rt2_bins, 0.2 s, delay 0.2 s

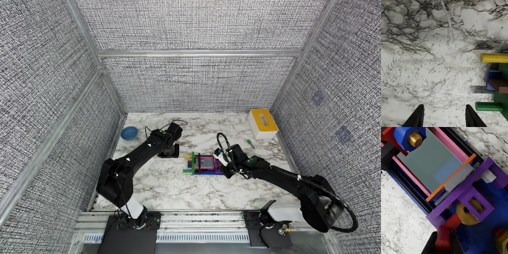R 239 -115 76, 31 38 -87, 70 -71 -6, 14. L 299 165 130, 24 1 -97, 1 -100 -1, 43. Camera -138 52 897, 64 0 -77, 0 -100 -1

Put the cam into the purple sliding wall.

0 128 128 128 128 127 127 255 128 128 128 128 128 128 135
